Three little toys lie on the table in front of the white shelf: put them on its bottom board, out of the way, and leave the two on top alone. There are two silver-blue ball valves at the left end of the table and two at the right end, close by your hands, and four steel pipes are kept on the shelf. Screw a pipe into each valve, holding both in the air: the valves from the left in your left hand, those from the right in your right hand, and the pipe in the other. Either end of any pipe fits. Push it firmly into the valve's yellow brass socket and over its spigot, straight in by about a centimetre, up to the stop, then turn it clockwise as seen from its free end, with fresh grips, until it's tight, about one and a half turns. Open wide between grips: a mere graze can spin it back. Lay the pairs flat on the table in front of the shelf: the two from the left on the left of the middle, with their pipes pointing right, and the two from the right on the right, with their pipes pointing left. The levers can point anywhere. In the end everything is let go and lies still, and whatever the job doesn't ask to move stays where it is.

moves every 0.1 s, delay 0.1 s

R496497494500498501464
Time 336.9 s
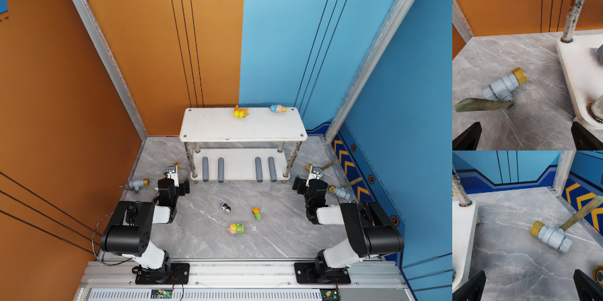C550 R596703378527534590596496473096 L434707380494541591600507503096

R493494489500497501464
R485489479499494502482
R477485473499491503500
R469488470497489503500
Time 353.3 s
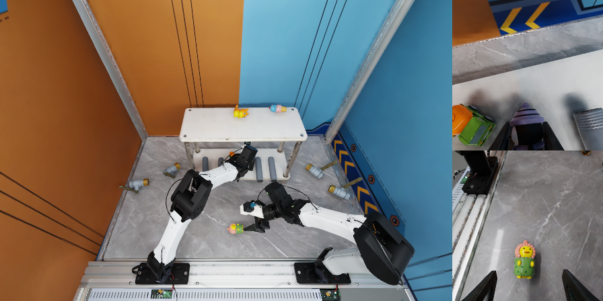C550 R515701325417555497496500600072 L520705409518561577597503475035

R501514494498501497500 L511501502500504495516
R502516494498501498500 L510501501500504496516
R504514495499501498500 L508501500499503497515
R505511495 L505494501
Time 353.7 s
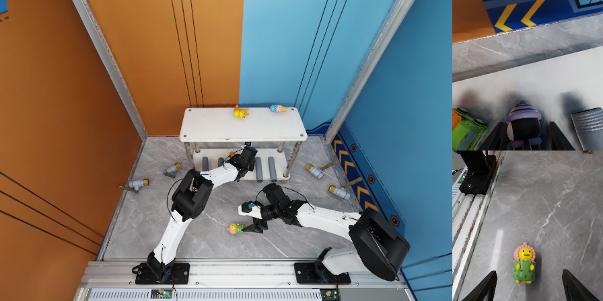C550 R513704325417556497496500600072 L522708409521562576596501472050

R505507495 L503490501
R505507495 L502490502
R506508494498501497500 L501491502
R506508494498501497500 L501491502
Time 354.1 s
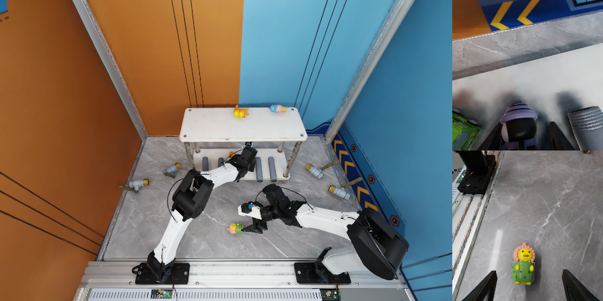C550 R513704325417555497497500600072 L522708409523562575596500471050

R505507495498501497500 L501492502
R504504496 L500492501
R502501498 L500493501
R502500498 L499495501
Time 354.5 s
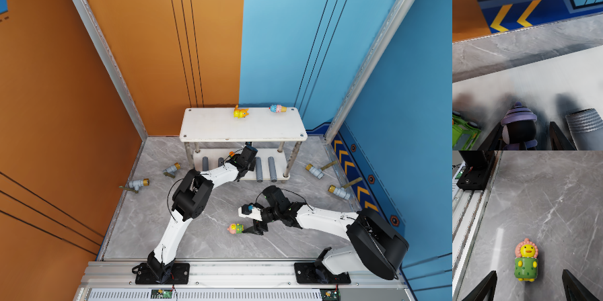C550 R514706324418557497498501600072 L523707410523561576596499471050

R501499499 L499495500
R500498499 L499495500
L499495500
L500495501
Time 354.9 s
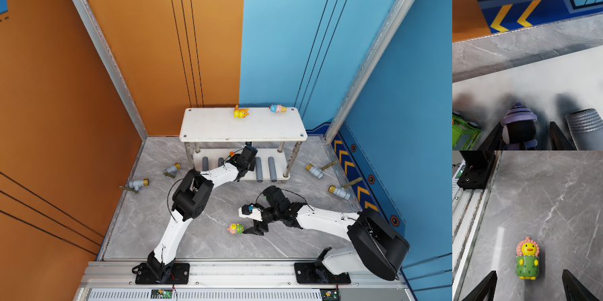C550 R514706324418558497498502600072 L523707410523561576596499471050

L500495501
L500496500
L500496500
L500496500
L500496500
L500496500
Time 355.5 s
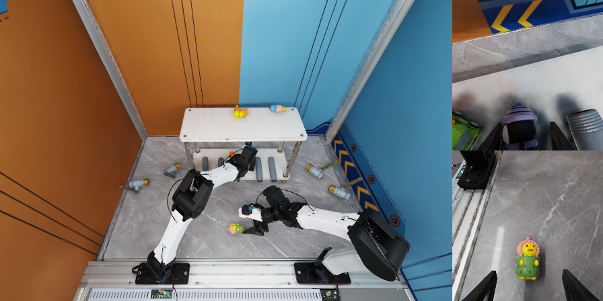C550 R514705324418558497498502600072 L522707410522561576596500472050

L500497500
L500498500
hold
hold
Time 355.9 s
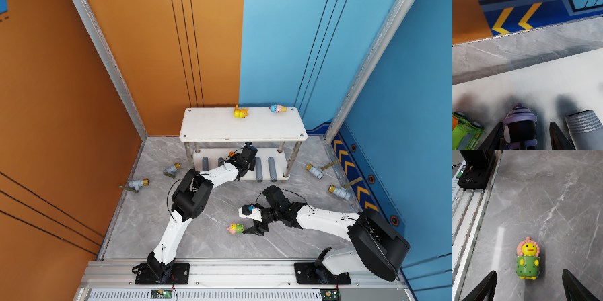C550 R514705323418558497498502600072 L522706410523561576596499472050

hold
R497505500 L498493492
R494510500500501501500 L496484483
R490518499 L490476473500500501500
R488526500500503500500 L487474468500501502500
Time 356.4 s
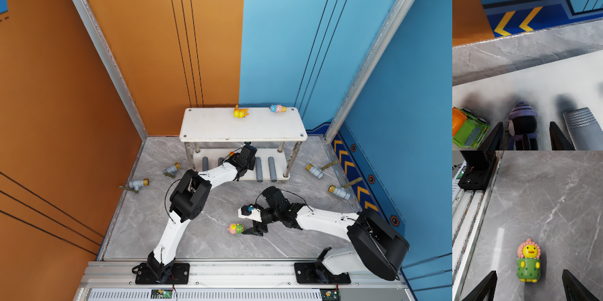C550 R513707323418557497497502600072 L521700407523559577596498473050

R487524502501503500500 L488482469499501503500
R485522505502504501500 L484490469499502504500
R483521507502503502500 L478498467498502506500
R485519507502503502500 L471503465498503508500
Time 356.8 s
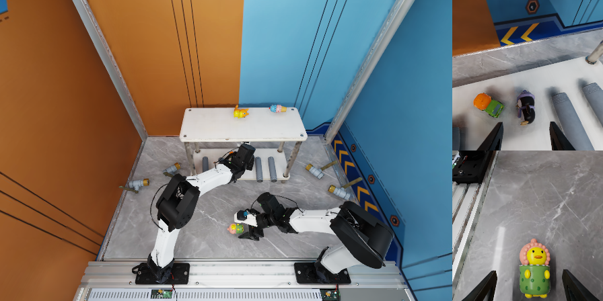C550 R509715321419559497499503600072 L516690398524557578596499472050

R488516506502502502500 L470499467500504508500
R492508506503502502500 L469499469501505507500
R495504506502501502500 L468500472501506507500
R498503504 L467502474499506506500
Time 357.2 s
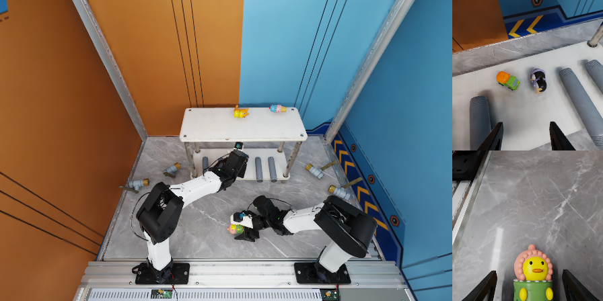C550 R507718322418558499500501600072 L506687387524557578595504469050

R499505503 L466504476498507506500
R500505502 L465507476497507505500
R500506502 L465510475496508506500
R501504502500501500460 L465512475494509506500
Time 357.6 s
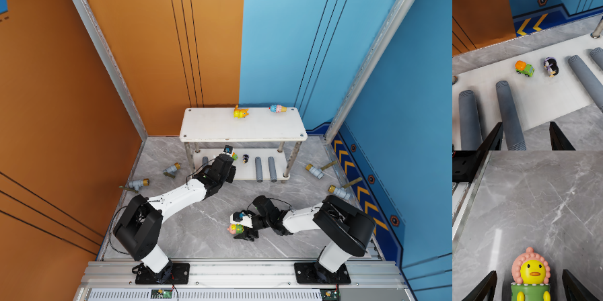C550 R506719322418557499500501600072 L493683380524557579594506466050

R501502502500501500460 L465513475493510506500
R501489504500502500460 L464516475492510506500
R501478506500503500463 L464518475490511506500
R502470519500508500465 L465520476489511506500
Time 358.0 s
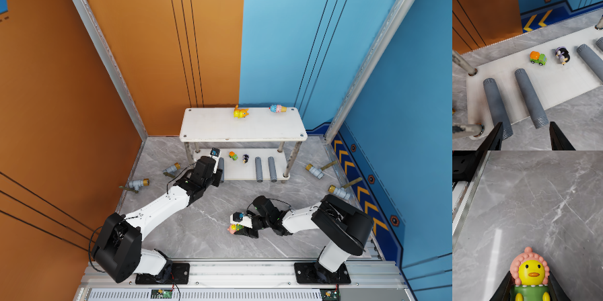C550 R507719322418558499500502600035 L479680375526558577593508463050

R502465533501512501465 L467521477489512505500
R502473532501512500465 L479523479490511504500
R504481533500513499490 L479523480489512504500
R505484535499515499490 L475522480488512504500
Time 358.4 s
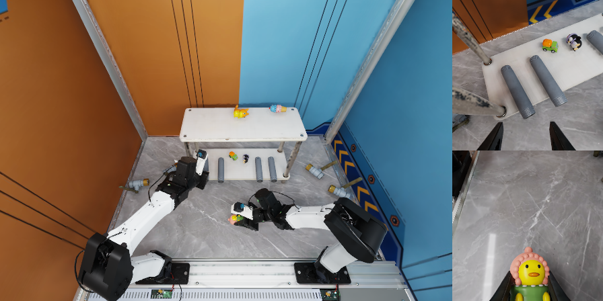C550 R507711331419557509512501599035 L468680371528561574590509458050

R505481543500518500490 L466521482487512504500
R505478550501520500490 L464521482487513503500
R505479549501520500490 L467521484486514502500
R505481549500520500490 L469518487487516502500
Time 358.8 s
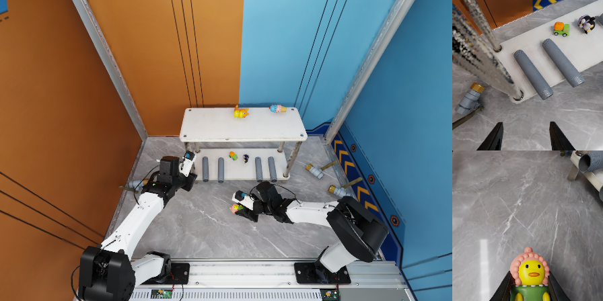C550 R509706344421557524530500596035 L452683368527568568589508456050

R506485549499520500490 L472514494487516501500
R507486549499520499490 L473515498486517501500
R507485549499520499490 L475519504484517502500
R507483549500521499490 L476520506484517502500
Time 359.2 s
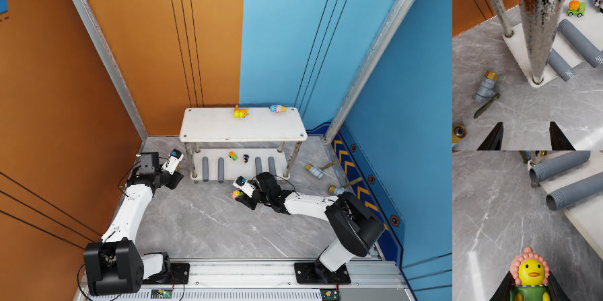C550 R510703358428557539548501588035 L438682371528575560586508449050

R508483549500521500490 L480522513483517503500
R509484549500521500490 L483523516482516504500
R510484550500521499490 L489525521481515506500
R509483550500521499490 L491527522480514508500
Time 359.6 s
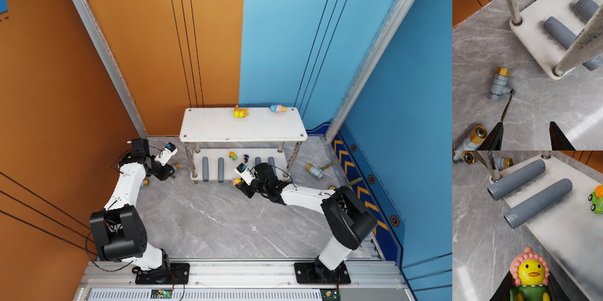C550 R511699373437557552564501577035 L429684380528583548579508439050

R507485549500520499490 L492531522479512511500
R506487547500519500490 L492534522479511513500
R502494541500515499490 L495538519478511513500
R499498535500512499490 L495539517478510513500
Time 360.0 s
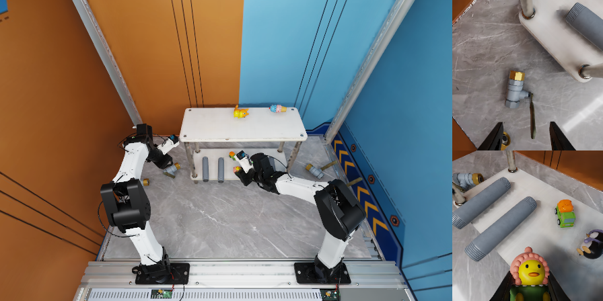C550 R511696386446557562576501565035 L424687394519591536572512431050

R495501527500507499490 L494540511479509512500
R494502522500505500490 L494540505480508511500
R494502517501503500490 L495538498482507509509
R495501515 L497536496484507507509
